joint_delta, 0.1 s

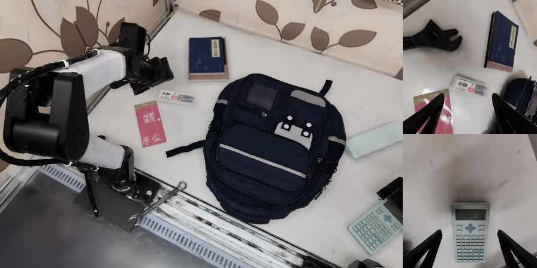R joints -15 73 40 -45 5 18, 220 -376 51, 18 -13 -98, -55 -84 1, 93. L joints 15 73 41 -26 11 -29, 306 356 92, 55 -4 -83, 54 -74 39, 82. Camera -122 2 706, 44 22 -87, 43 -90 0

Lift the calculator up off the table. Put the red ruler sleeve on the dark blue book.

L468419434409408492507
